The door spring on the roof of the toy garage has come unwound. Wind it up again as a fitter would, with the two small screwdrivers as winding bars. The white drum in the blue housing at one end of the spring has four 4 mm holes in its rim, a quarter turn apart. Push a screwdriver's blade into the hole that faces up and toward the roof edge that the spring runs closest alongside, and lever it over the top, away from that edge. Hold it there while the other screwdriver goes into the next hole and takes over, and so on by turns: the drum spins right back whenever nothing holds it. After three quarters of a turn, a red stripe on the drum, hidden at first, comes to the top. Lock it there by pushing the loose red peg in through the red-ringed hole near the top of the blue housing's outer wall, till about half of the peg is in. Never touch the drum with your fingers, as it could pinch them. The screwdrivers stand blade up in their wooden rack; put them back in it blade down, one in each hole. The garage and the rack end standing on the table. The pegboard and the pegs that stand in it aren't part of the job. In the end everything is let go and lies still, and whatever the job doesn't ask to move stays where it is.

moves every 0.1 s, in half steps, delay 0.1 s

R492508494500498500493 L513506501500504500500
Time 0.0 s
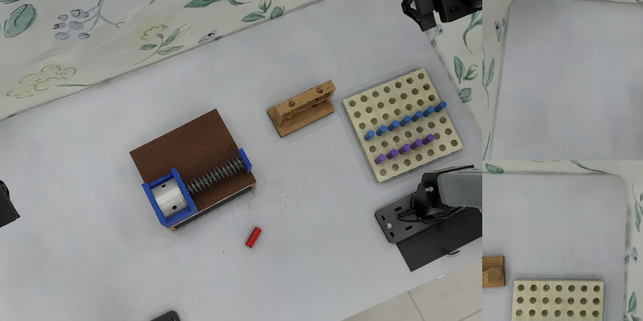C576 R573653352482590540592501540092 L413652273479589541590501544093

R484518487502496501493 L528512501499508502500
R466534473506490502480 L556520500498514504493
R452540459511488505483 L581520499502520505493
R436554439514484508469 L607526497504524506490
R429566432517482511476 L621536496505528504494
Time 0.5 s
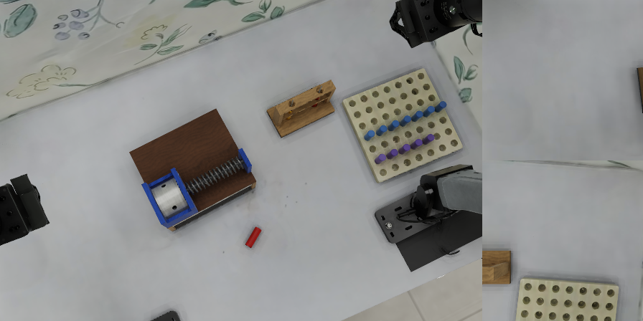C576 R567662348479590538588501547064 L424658274485591540595501533085

R426580428514480512470 L629546497505532504490
R426584428514480512481 L628548499505532504493
R432584435514482512491 L627552496507532505489
R436582439515484515500 L622552492509530504493
R447568461514490512500 L619556484510528502490
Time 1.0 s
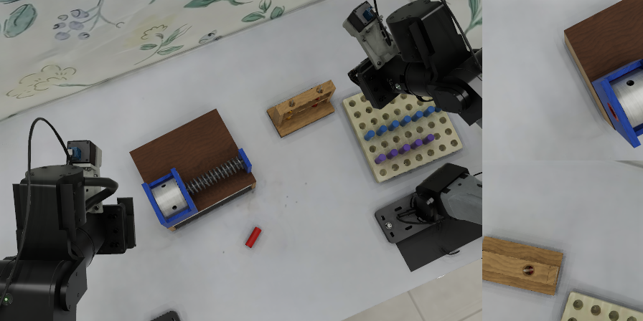C576 R549682333463583542576501565028 L455670273497590543600504498068

R458558476512494512500 L616556481512528503493
R472538499510502508500 L611566477511524500489
R484526508505504504500 L605572476512520498492
R491506511503504503500 L598580473510514496490
R494502504 L594586472509512493494
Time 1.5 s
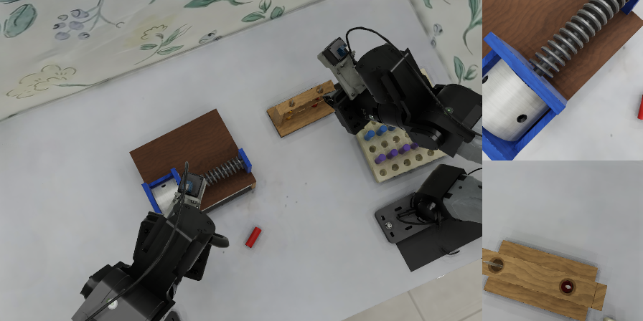C576 R541694330457579544572501569028 L485688267512587548594505467050

R497498503 L583592472507510494491
R497496503 L576596473504508495493
R497496503 L559584477504504495492
R497496503 L547574481504502495495
R497496501 L528552490503498497494
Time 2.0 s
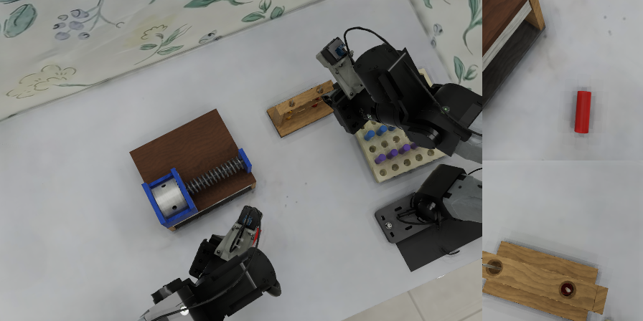C576 R541694330457578545573501569028 L503708261523584549590502455037

L516538498503496499500
L507518505
L502506505
L500500504
L500498504
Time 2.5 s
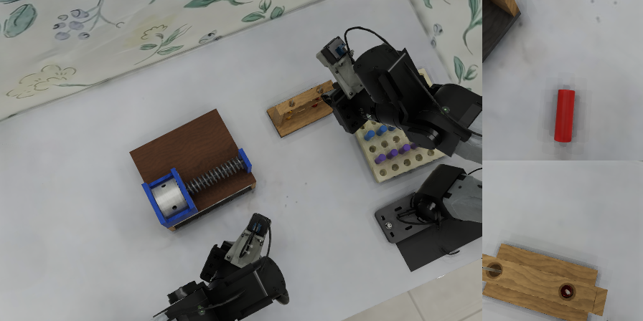C576 R541694330457578545573501568028 L505713260522585548590502456033

L500498504
L501498503
hold
hold
hold
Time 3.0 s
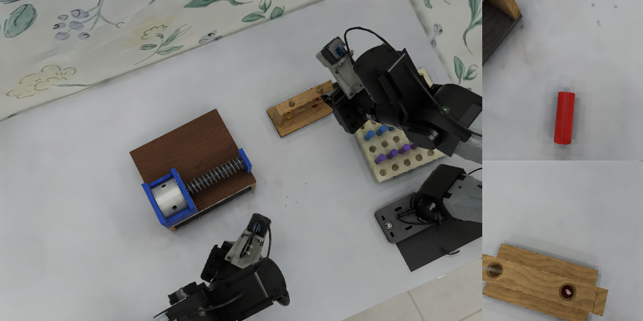C576 R541694330457578545573501568028 L505713261522584550590502457033

hold
hold
hold
L503508508500506500500
L507516514500510500500
L508524518499518502500
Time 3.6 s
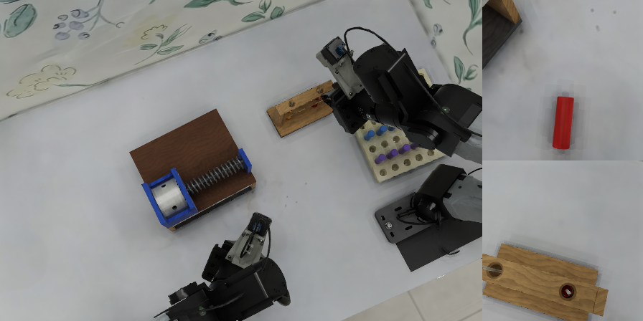C576 R541694330457578545573501568028 L506713262523583551590501457033

L507530520498522504500
L504522510496520505500
L505522504496516505500
L508520506497512501500
L505516504497508501500
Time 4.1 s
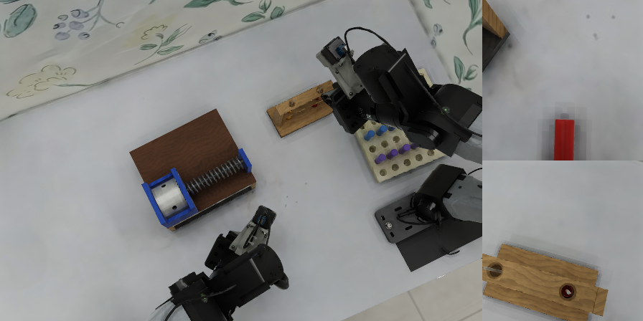C576 R541693330457578545573501568028 L507717265527582550587502451033

L501516503497506503500
L504514506497506501500
L503516508497506501500
L503516508496506500500
L503516508496504500500
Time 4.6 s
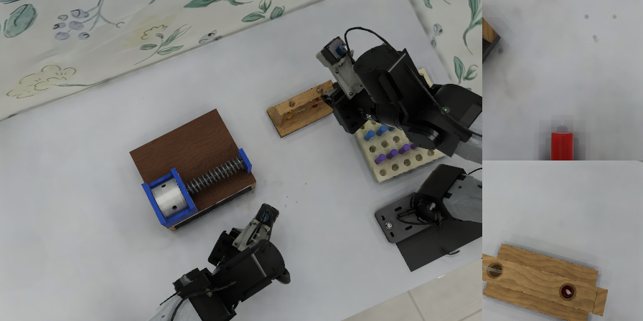C576 R541693330457578545573501568028 L508720267527583550586502450033

L504514506
L503508503
L502504501
hold
hold
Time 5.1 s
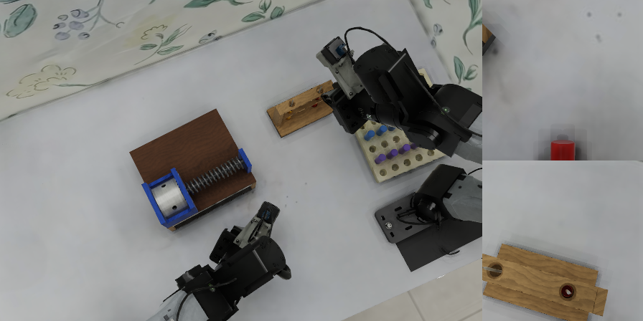C576 R541693330457578545573501568028 L509722267526583549586502450033

L500502500498504499468
L500502500498506499468
L500502500497504501490
L500502500497504501490
L501500498499502502490
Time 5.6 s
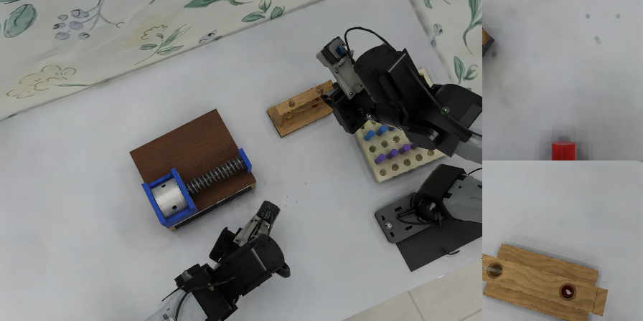C576 R541693330457578545573501568028 L509722268527583548586502448012

hold
hold
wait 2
L500490500
L500480500
L507466488502502496490
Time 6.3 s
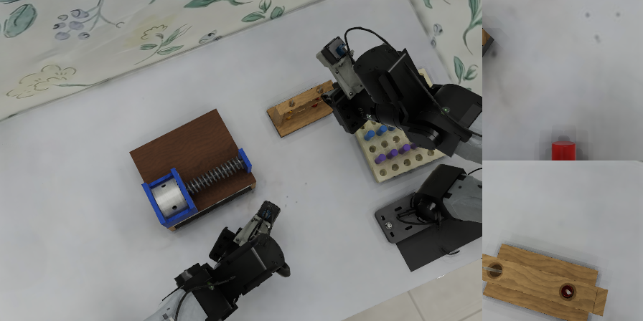C576 R541693330457578545573501568028 L508722267527584548585503448012

L514454478505502493490
L526456459506504490490
L537460446507504488490
L530476458507500488490
L519490475506494490490
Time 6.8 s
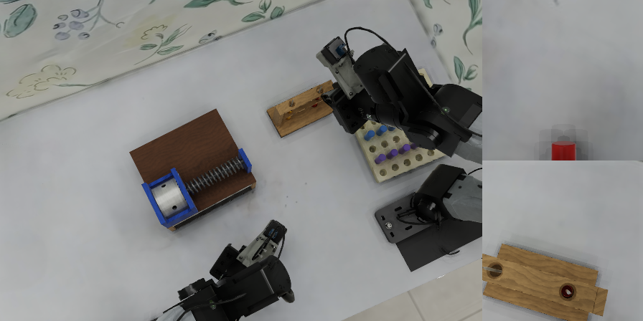C576 R541693330457578545573501568028 L510720257528586543581503441012

L509500493506490492490
L504508502505490493490
L500512504504492495490
L497516503505494498490
L497510503505494498490
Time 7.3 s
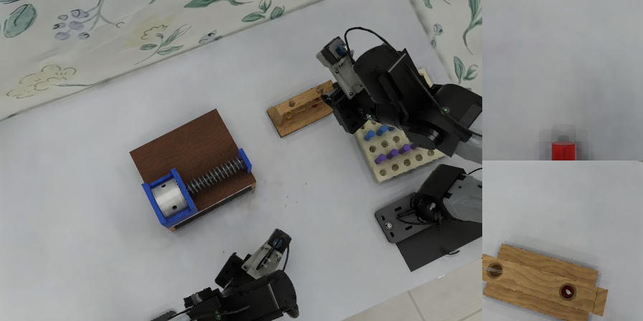C576 R541693330457578545573501568028 L512721255529585544582502442012

L498504504505494498490
L500500504504494495490
L498500504503494497490
L499500502503496497522
L499498502503496497522
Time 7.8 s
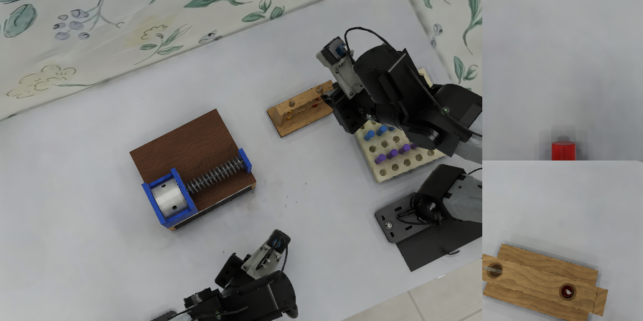C576 R541693330457578545573501568028 L512722255529585544582502443014

L499498502503496497516
L501496503
L501496503
hold
hold
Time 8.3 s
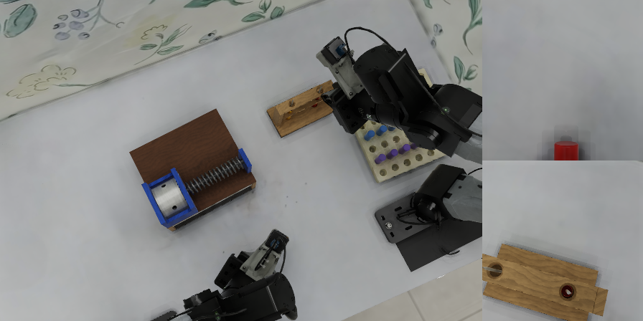C576 R541693330457578545573501568028 L511722255529584546583502444033

hold
L496486494
L493474486
L487456479
L488444478
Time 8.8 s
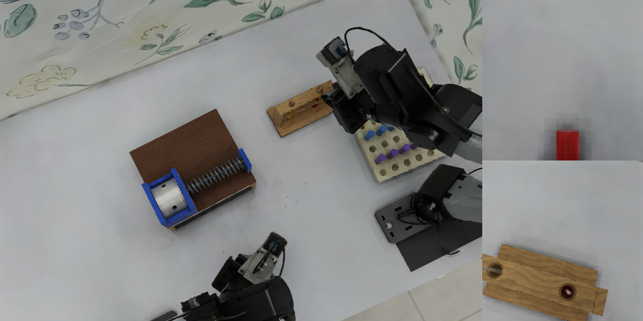C576 R541693330457578545573501568028 L509721253528585545582503443033

L497434503510512498500
L508424527517526496500
L511422548526546504500
L502426557534560512500
L503428562539570521500
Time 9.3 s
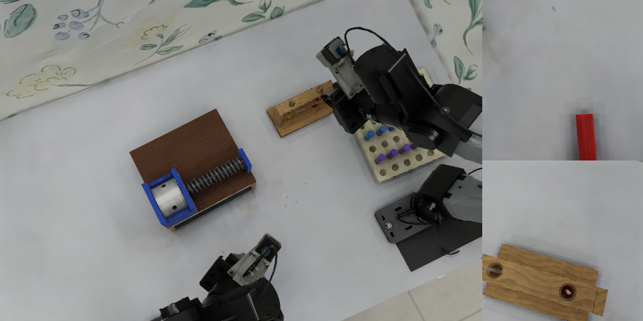C576 R541693330457578545573501568028 L505711257532581549575511434033

L506426563544576525500
L506420565548580526500
L505416567550582525500
L499410560556584521500
L497408555560586518500
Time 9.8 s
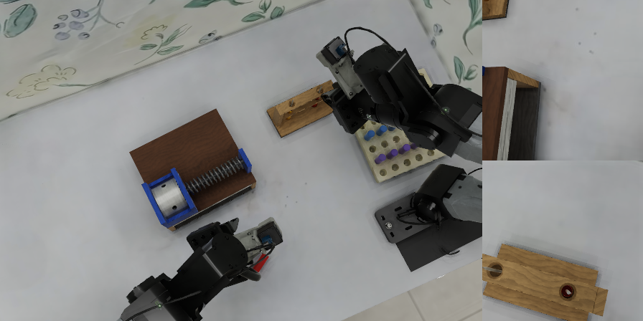C576 R541693330457578545573501568028 L500701272539573556543540419033

L493406538566582519500
L495404524573580517500
L493404506579572520500
L490418492581562523500
L490436476581550529505
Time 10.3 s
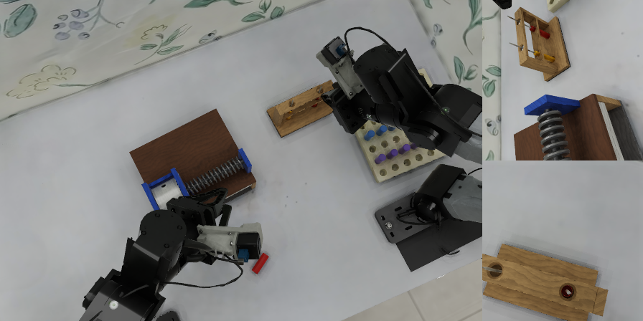C576 R541693330457578545573501568028 L494683280556549567508577437033

L488446471579540533505
L487446469578530532500
L487448469576522531500
L490458472564516529500
L490466476554512527500
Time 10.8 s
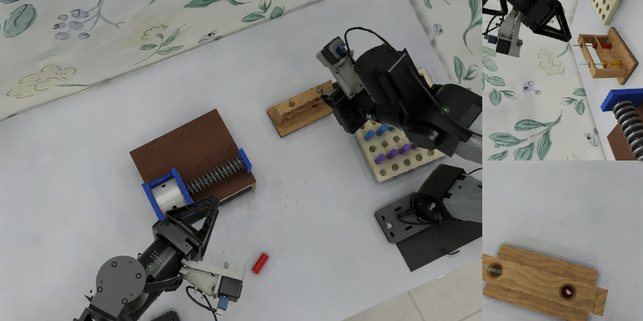C576 R541693330457578545573501568028 L491672276561523576489597480037

L494478484541508521500
L494486489532506517500
L496494494519504512500
L499498497510504508500
L501498498504504506500
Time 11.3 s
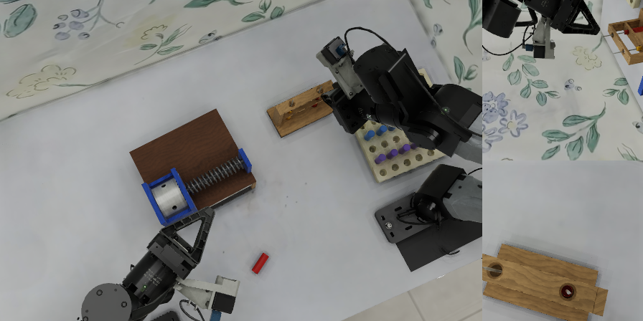C576 R541693330457578545573501568028 L489668273562511578479598503037

L501498498503504503500
hold
L502506501496502498500
L506512502489502495500
L511530511468500489500
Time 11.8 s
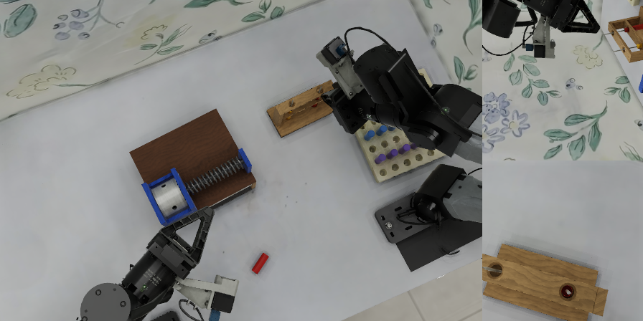C576 R541693330457578545573501568028 L489668274562511578478598503037

L517546518450498484500
L521554522430496480500
L525542523424494475500
L533528520424490469500
L537528515423484466500
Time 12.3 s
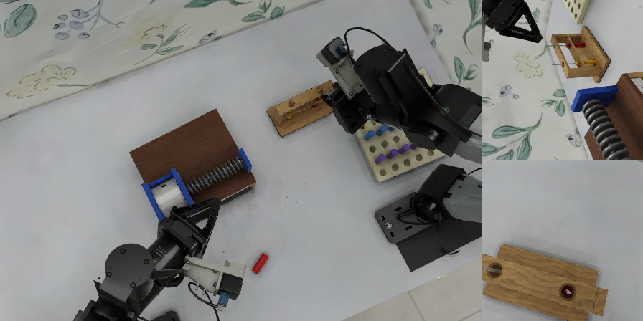C576 R541693330457578545573501568028 L492683277560541568485590459037

L542534502424472464500
L551538493425464467500
L549548481427448472500
L544546477434434477500
L536546465443424481500
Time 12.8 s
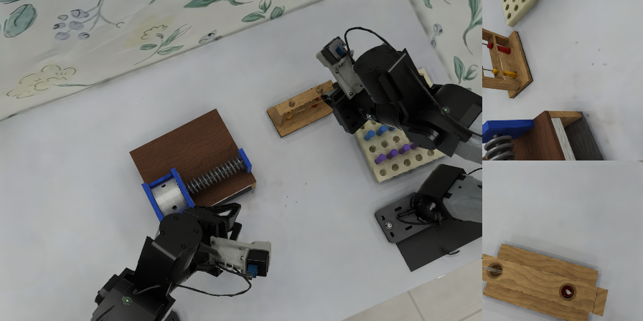C576 R541693330457578545573501568028 L502698271555566551506558419037

L527544461450416484500
L515534454459412479500
L505530450464412477500
L497522451469414465500
L489528448470416462500
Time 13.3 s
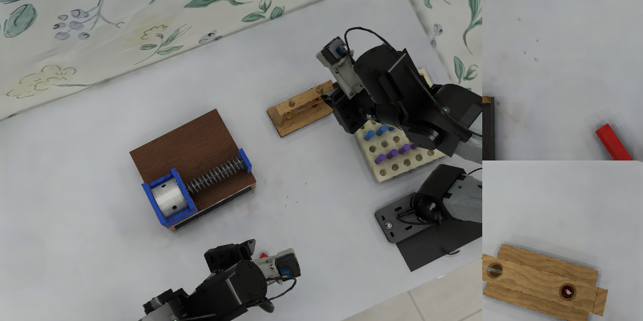C576 R541693330457578545573501568028 L508708256541577549544531415037

L482528456474426459496
L481520466476434458500
L487512484483448463500
L496510494489462469500
L497506501495474481500
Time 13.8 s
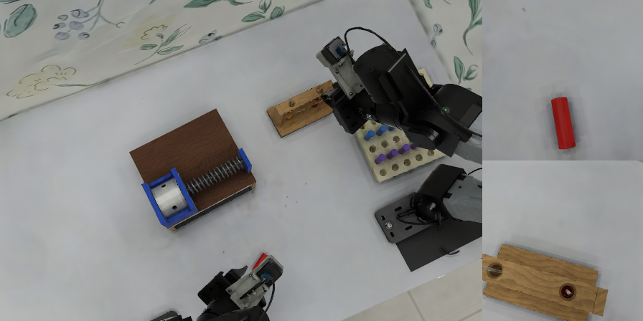C576 R541693330457578545573501568028 L507713248540576551574506433034

L497502503498484490500
L497496503500490496500
L498496504502494496500
L498496504
L498496504
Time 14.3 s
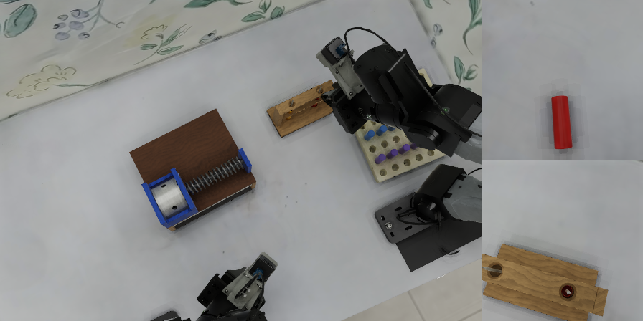C576 R541693330457578545573501568028 L507714248540576552577502437034

L499496502
hold
hold
hold
hold
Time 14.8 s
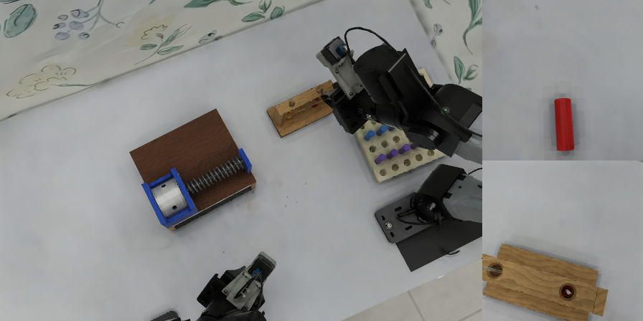C576 R541693330457578545573501568028 L507713249540575553578502438034

hold
L504508506500498500500
L509516510500494500500
L510530517498492504500
L508538518498490506500
L503528514498492506500
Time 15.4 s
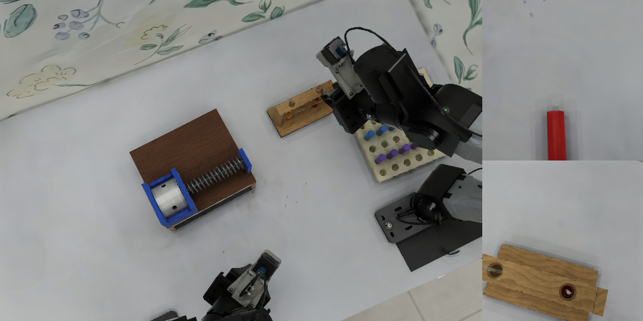C576 R541693330457578545573501568028 L510715250541573554579501439034

L498524516498492506500
L499522519498494504500
L496520516498496504500
L495522511498498506500
L500520511
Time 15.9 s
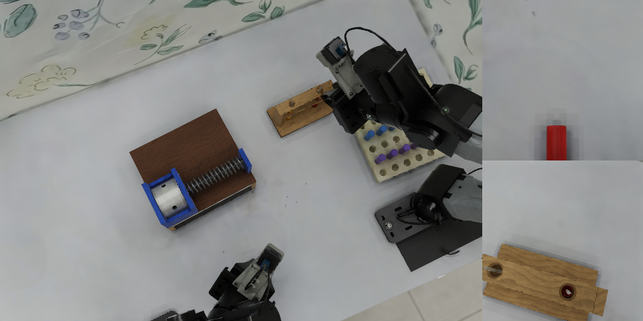C576 R541693330457578545573501568028 L511718253539573556582501442034

L500522511498500506500
L500524511498502506500
L500524511498504506500
L500524506497504507500
L499518502497504507500
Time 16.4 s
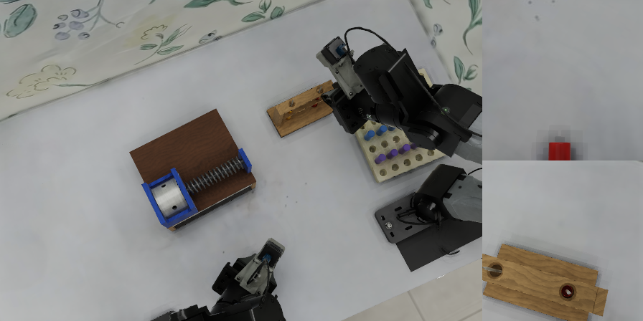C576 R541693330457578545573501568028 L512721255538573557583501444034

L498514499497504507500
L500510500498504506500
L500510500498504506500
L500508500498504506500
L499504502
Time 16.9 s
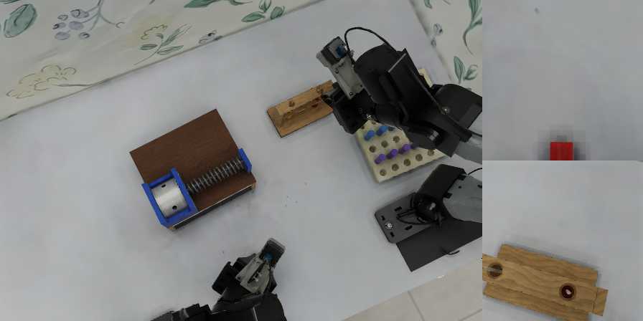C576 R541693330457578545573501568028 L512722255537574556582502443034

L502502501
hold
hold
L504496502
L504496502
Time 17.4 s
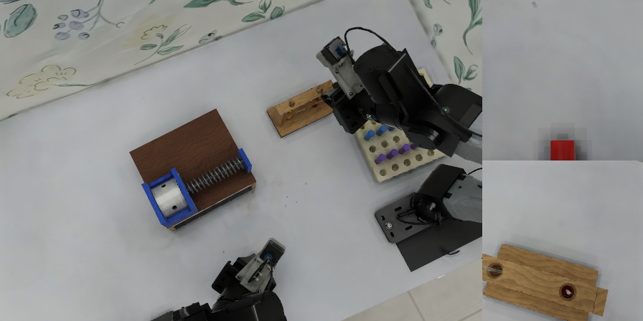C576 R541693330457578545573501568028 L512723255537575555581503442034

R495508507 L503496503
R490518513 L503496503
R491528518 L504496502
R496538516 L504496502
R497532512498500495500 L504496502
R500526511 L504496502
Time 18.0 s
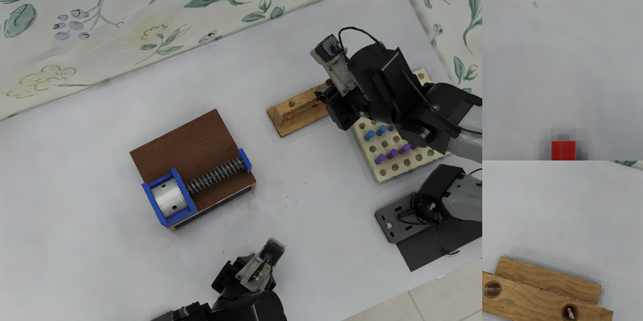C576 R538695333455576547573501568028 L512723255537575555581503442034

R500526511
R499526513
R502528512
R502526512
R503522508
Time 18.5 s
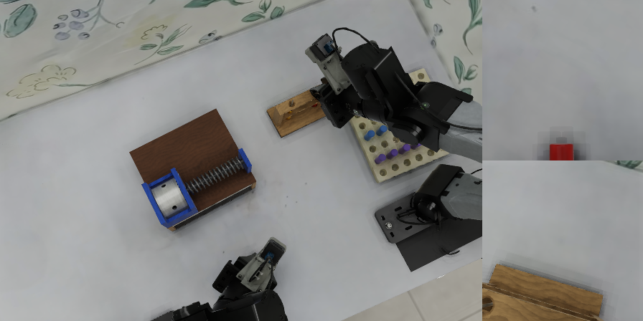C576 R537698335455576547573501568028 L512722255537575555581503442034

R505518504
R506516502
R506514502
R506514502
R506514502
R504512502
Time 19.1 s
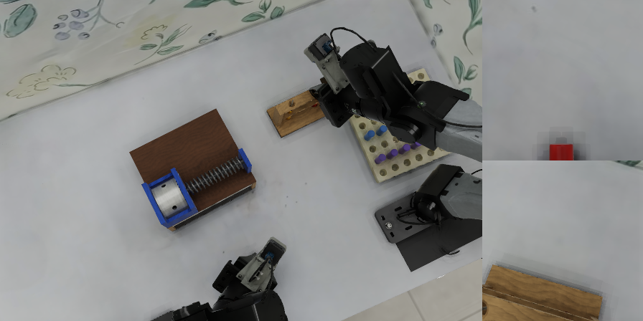C576 R537699335456577546573500568028 L512722255537575555581503442034

R502506501
hold
hold
hold
R502500501499502502472 L498500499500500500467
R502500501499502502472 L500500500498500499467
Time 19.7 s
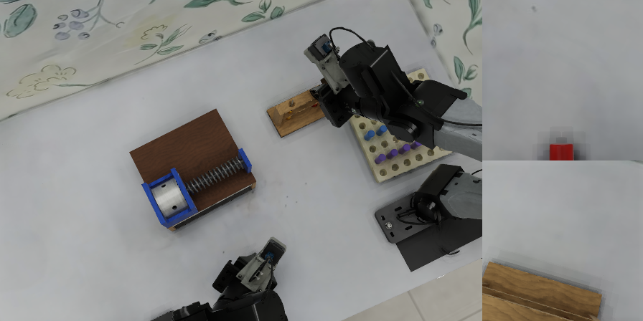C576 R537700335457578546573500568018 L512722255537575555581503442023

R500500500500502500492 L500500500500500500489
L500500500500500500489
L500500500500500500489
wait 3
R499498502 L500498500
R499496502 L500496500
R496482505 L497484501498502499490
R492468508 L495474502496504500490
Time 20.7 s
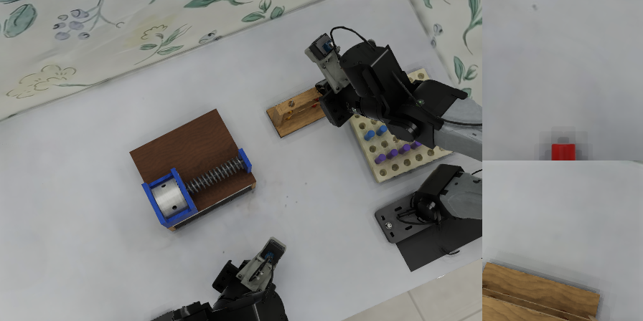C576 R537700336457578546573501568001 L512722255536575555581503442012

R489450511 L479470504485512500490
R483434515 L471468507477520499490
R483420515504500506499 L447466502470534494490
R486416514506500507499 L434466492468546489490
R488412512506500507499 L425458482481550479490
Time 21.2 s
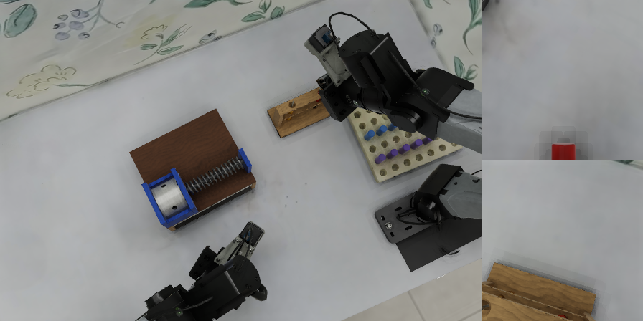C576 R537693336459580544574500568001 L496718258532586539581496442012

R489412511506498507499 L427450476494552472490
R489416511506498507499 L431448482519546471490
R490424509506498507499 L434450492535538473490
R491434507506498507499 L433462505547532481490
R491440507506498507499 L430476512548528489490
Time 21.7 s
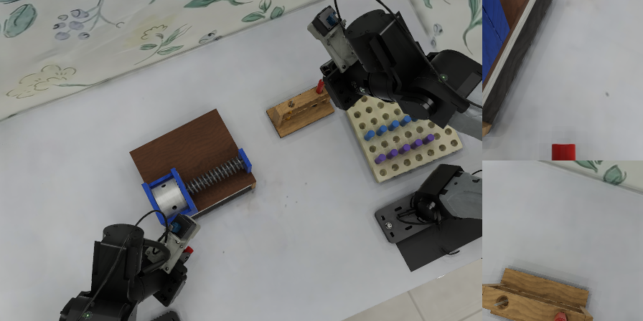C576 R537682336459580544574500568001 L475711258544581538577487437012

R490442504504498506499 L434500518542530498490
R488442502500498506499 L437518522535532504490
R479448493485498509499 L453534519523534507490
R468452484473500513499 L466540520518532509490
R447458467452500517499 L483534515514526508490
